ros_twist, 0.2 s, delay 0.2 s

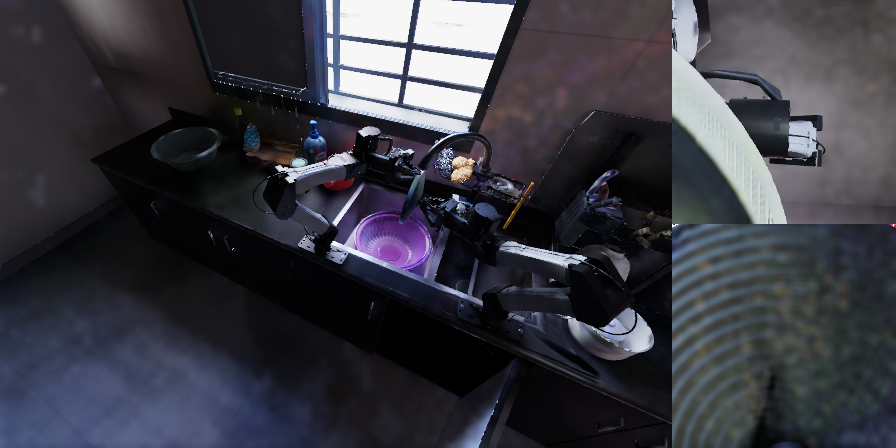R 157 0 455, 33 94 3, 1 3 -100, 36. L 163 51 552, 0 -100 -3, 1 -3 100, 16. Camera -573 -56 1068, 61 33 -73, 47 -88 -1

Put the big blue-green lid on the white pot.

right_twist: {linear: {x: -0.012, y: -0.028, z: 0.005}, angular: {x: 0.00, y: 0.04, z: 0.03}}
right_gripper: {position: 0.000}
left_twist: {linear: {x: -0.005, y: 0.010, z: 0.006}, angular: {x: -0.03, y: -0.03, z: -0.03}}
left_gripper: {position: 0.034}
